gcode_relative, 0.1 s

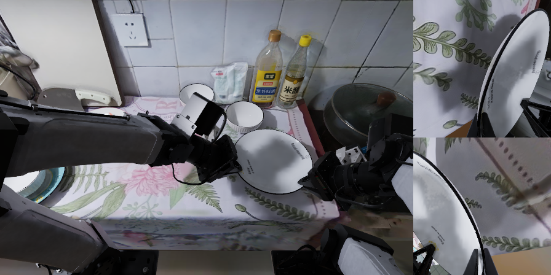R 166 -205 76, 39 39 -83, -61 -57 -55, 8. L 208 -55 73, 15 -68 -72, 16 -70 69, 4. Camera -88 14 544, 64 1 -77, 0 -100 -1

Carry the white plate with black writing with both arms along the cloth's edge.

T1 G91 G1 X-0.5 Y-5.0 Z-5.4 A0.1 B0.0 C-0.5 S0.0
T2 G91 G1 X0.9 Y-5.3 Z-5.4 A0.0 B-0.2 C-0.5 S0.0
